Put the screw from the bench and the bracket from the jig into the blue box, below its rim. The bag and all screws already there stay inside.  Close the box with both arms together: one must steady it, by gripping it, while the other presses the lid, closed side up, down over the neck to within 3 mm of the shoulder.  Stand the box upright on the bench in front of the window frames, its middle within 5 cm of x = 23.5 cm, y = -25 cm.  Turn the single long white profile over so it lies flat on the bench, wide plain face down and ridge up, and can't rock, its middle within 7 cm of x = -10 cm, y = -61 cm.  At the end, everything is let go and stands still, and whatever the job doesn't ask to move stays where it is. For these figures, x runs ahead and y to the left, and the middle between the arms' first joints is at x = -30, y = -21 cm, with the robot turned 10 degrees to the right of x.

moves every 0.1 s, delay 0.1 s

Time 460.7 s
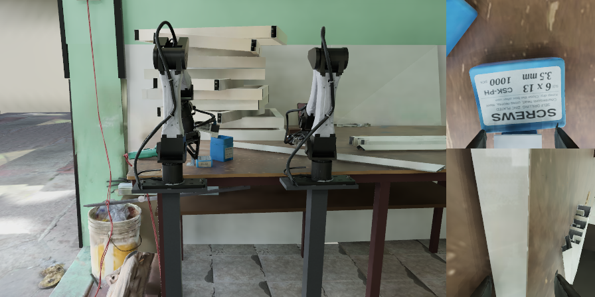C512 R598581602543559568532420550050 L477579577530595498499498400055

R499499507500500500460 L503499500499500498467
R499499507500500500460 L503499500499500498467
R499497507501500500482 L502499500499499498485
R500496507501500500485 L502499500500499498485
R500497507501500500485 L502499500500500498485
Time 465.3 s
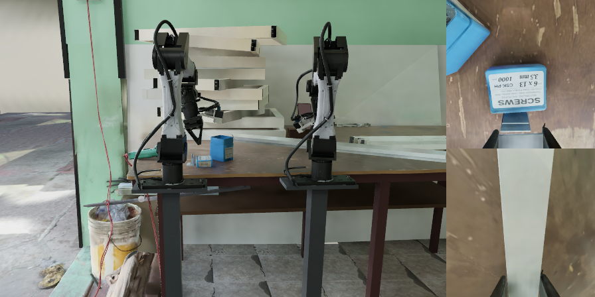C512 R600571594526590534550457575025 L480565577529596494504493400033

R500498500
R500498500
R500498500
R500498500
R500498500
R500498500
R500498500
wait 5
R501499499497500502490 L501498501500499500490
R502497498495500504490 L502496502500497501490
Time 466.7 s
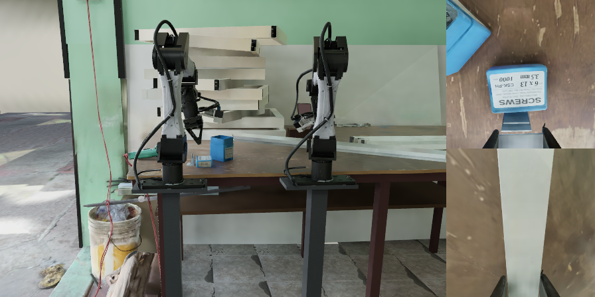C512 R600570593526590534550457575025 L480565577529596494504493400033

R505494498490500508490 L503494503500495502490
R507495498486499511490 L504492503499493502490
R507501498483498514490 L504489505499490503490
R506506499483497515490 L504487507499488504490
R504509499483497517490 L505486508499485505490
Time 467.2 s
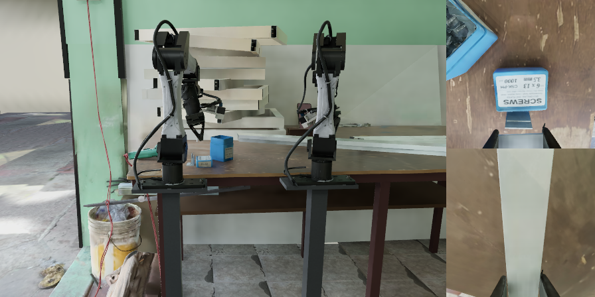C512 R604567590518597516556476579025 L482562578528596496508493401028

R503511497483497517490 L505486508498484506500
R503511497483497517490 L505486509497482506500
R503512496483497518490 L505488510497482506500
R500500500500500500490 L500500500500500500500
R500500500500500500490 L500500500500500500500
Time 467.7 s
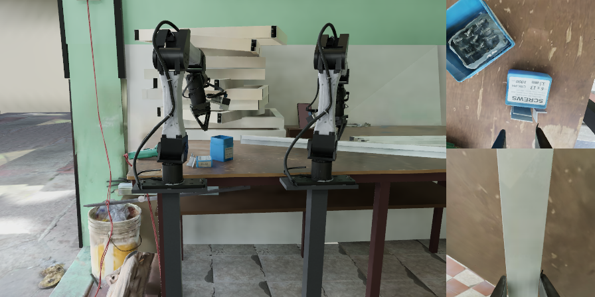C512 R608568589502600493558505581025 L485554582524597500523495403022

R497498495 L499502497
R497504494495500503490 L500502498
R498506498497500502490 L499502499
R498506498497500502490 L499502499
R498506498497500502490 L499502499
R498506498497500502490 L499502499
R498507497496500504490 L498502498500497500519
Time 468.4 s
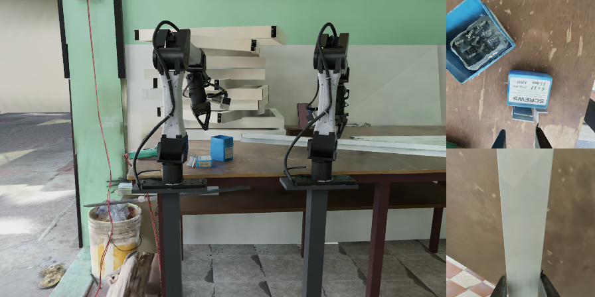C512 R608567589504600495558502581025 L485553582524597500521495402022

R498508496494500505490 L498502497500495499519
R499511495490499509490 L497503493501490498509
R500512494487499512490 L496505491502486498500
R502515494485499515490 L495506488503482497500
R500516495485499517490 L494507488502479496500
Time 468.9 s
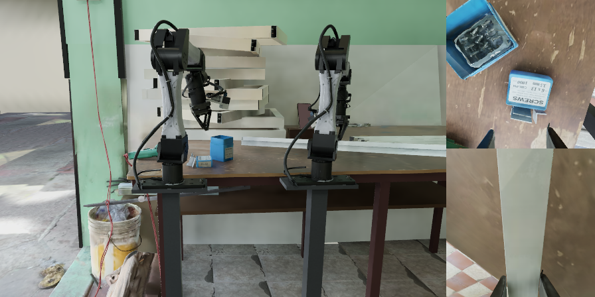C512 R609569586496598481558518580025 L485553581526596507530500404041

R499518497486499517490 L493507487502477496500
R497518498487499517490 L493508488502476496500
R496520498488499516490 L493509488502475496500
R496521499488499515490 L492509488502474496500
R496523499488500514490 L491510488501474496500
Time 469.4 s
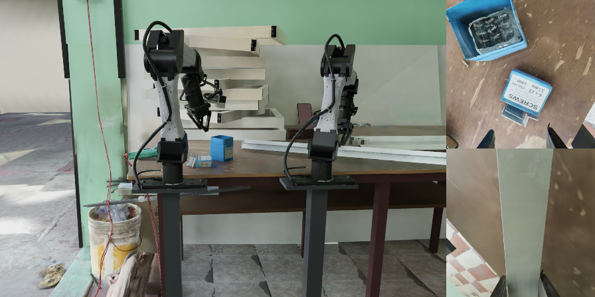C512 R611575586480591463553542574025 L483553577528593522553504415041

R496524500489500513490 L490510488501474497500
R496524498489500511490 L490511489502474497500
R497523497488500510490 L489511489502474497500
R497519495489501508490 L489511489502474498500
R497521495491501507490 L490512489502475498500
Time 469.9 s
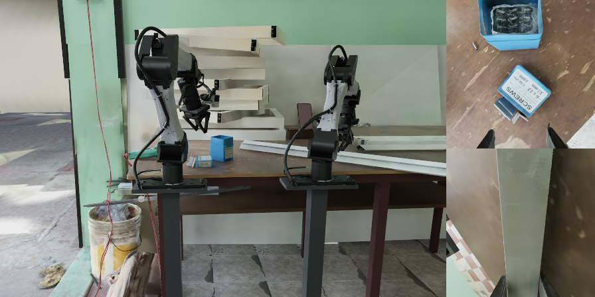C512 R610580588470583453547555569025 L480554574526589537576505435041

R496521494493501506490 L491512489502475498500
R496520493494501505490 L490512489502475498500
R497520494495501504514 L489511490502474498500
R497520495495501504509 L489512491503474498500
R499519498496501503505 L488512491503474498500
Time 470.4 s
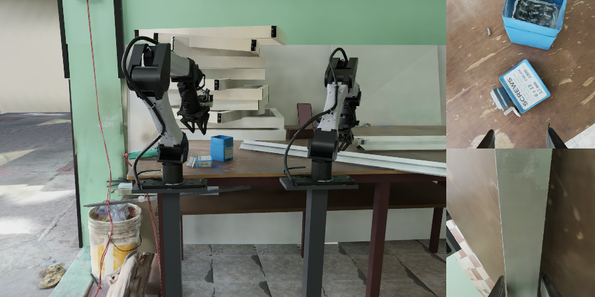C512 R611582589470583452546556568036 L479555570519585548590504457041

R500512499497501503500 L488512491503473498500
R503508503500501501500 L487511492503473498500
R504508505501501501500 L487511493504473498500
R505506506503501499521 L486511493504472498500
R506505508505501498521 L485511493505472498500
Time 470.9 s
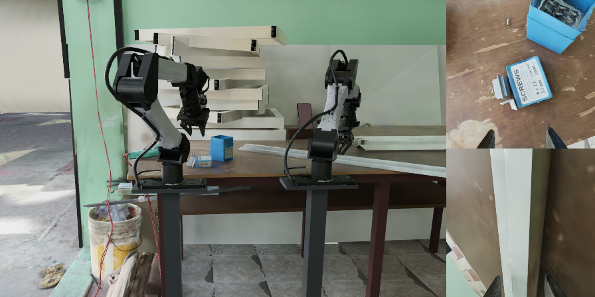C512 R613582592472585455548553570045 L477556566510582557598500482041

R505493504507501496510 L485512494505473499500
R504479502510501494500 L484514495504474499500
R500464497512501493500 L485517498503478500500
R496457492511501494500 L486518500502482501500
R494461489509501495500 L488518502502486502500
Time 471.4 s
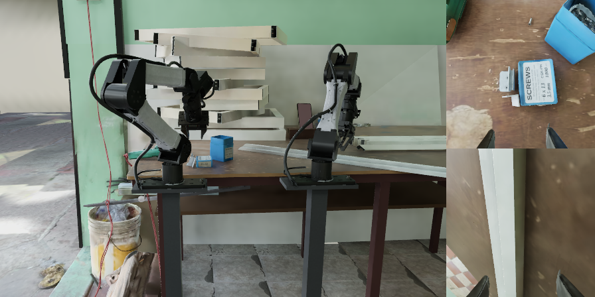C512 R615574595480593468551538577054 L475558564501578562600495504041

R494480489504501498500 L490514502502490503500
R493485487502501499500 L492515502501493503500
R492487487501501499500 L493516503500495503500
R492484487502501499500 L493518502499496504500
R492484488502501499500 L492517501498496504500
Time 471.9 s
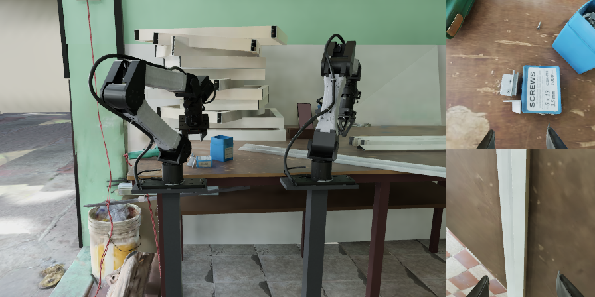C512 R615562595487597480554524581054 L475561565498576564599493512041

R492489489501501500500 L492516500498497504500
R492494489 L492515500499497504500
R493499490498501502500 L492513500498497504500
R494500491 L491513500498497504500
R494498492499500501500 L492513500498497504500
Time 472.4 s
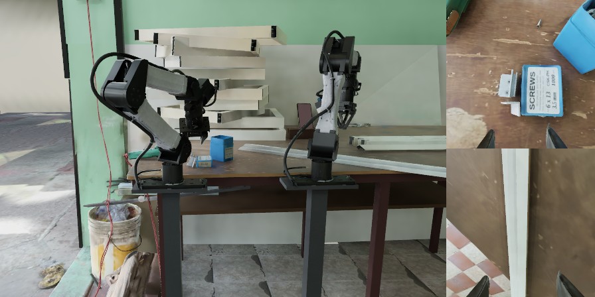C512 R615556593490598484555518581054 L475563566497577564599493512041

R493496492 L492514500498497504500
R494494492500501501500 L492515500498497504500
R494496492500501501500 L492515500498497504500
R495498494 L492513499498498504500
R495501494 L492512498498498504500
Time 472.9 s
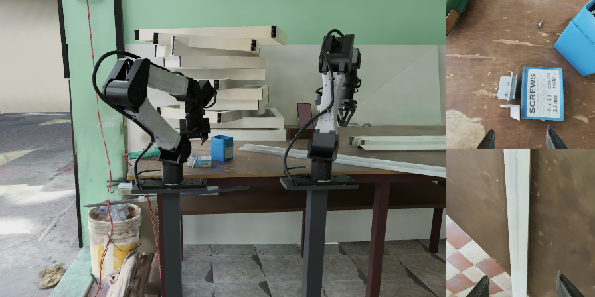C512 R614553593492599487556515582054 L475565567497576564599493513041

R495503494 L492511498498498504500
R495504494 L492510498498498504500
R495504494 L492510498498498504500
R495504494 L492510498498498504500
R495504494 L492510498498498504500
R495504494 L492510498498498504500
R495504494 L494508499499498504500
R496503496 L495504500500499503500
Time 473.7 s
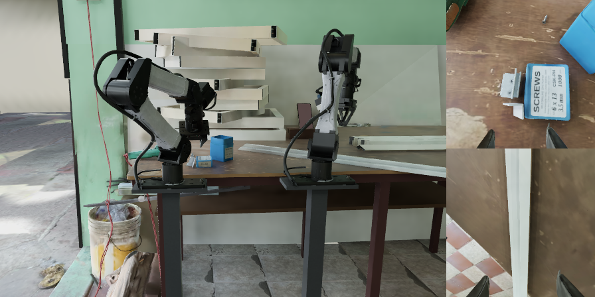C512 R614553592492599486556517581054 L474567566495578563599495514041

R497501498 L497502501
L498501501
L498501500
L497500500
L497500500
L498500500
hold
L498500500
L498500500
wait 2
L497504501
L497508502
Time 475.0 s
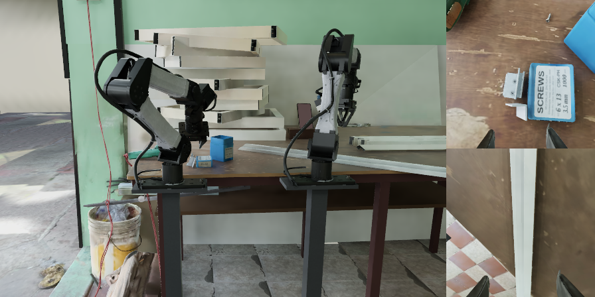C512 R614554591491598485556518581054 L473568566494577563599496515041

L496514503501499502500
L497517503
L496518502499500503500
L496512501
L496509501
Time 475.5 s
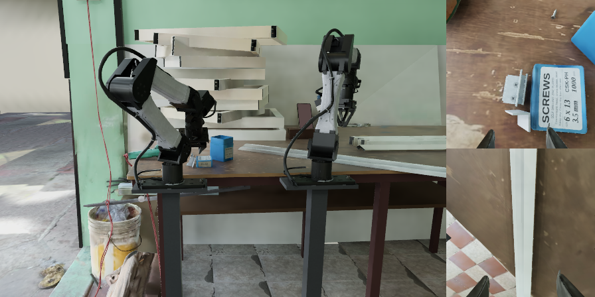C512 R614554591491598485556518581054 L473574568492577564599497515041

L498508502
L498509501
L499509500
L499507500
L500507500
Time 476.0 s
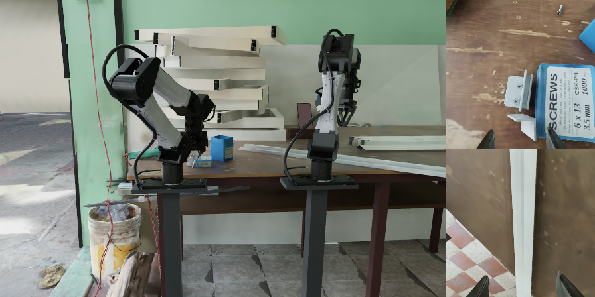C512 R614554591491598485556518581054 L472576569491576564599498515041

L500507500
L500506500
L500505500
L501503500
L501502499
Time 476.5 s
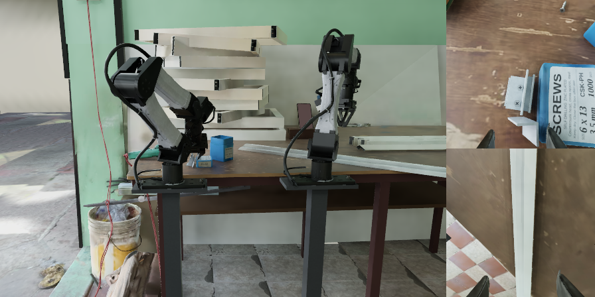C512 R614554591491598485556518581054 L472578569491576564599499515041

L501502499499500500460
L501502499499500500460
L501502499499500500484
L501502499
L501502499
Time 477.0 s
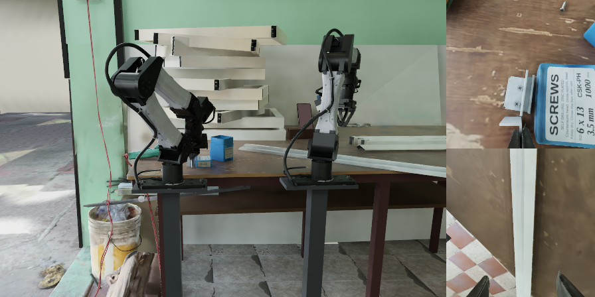C512 R613554591491598485556518581054 L472578569491576564599499515001

L501502499
L501502499
L501502499
L501502499
L500502499
L500502499
L500502498
L500502498
L500502499
L500502498
L500502498
L500502498
L500502498
L500502498
L500497498
L500492498
L501478497
L502465498
